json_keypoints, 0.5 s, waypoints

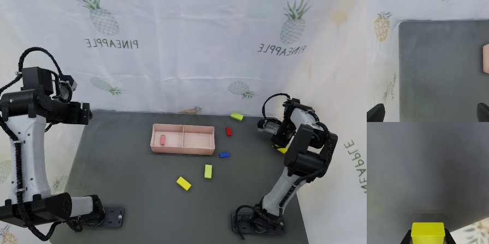R 329 -439 37, -6 -7 -100, 80 -60 -1, 28. L 275 353 307, 46 -1 -89, -1 -100 1, 93. Camera -117 -14 926, 52 1 -85, 4 -100 2
{"right": {"points": [336.7, -431.1, 156.1, 309.9, -424.8, 36.9, 348.1, -453.2, 36.3]}, "left": {"points": [219.2, 355.0, 413.4, 274.2, 296.7, 307.7, 275.6, 409.8, 306.6]}}

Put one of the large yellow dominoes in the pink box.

{"right": {"points": [348.0, -274.9, 248.0, 343.5, -271.2, 127.7, 352.2, -289.2, 128.5]}, "left": {"points": [219.2, 355.0, 413.5, 274.2, 296.2, 307.8, 275.6, 410.2, 306.6]}}
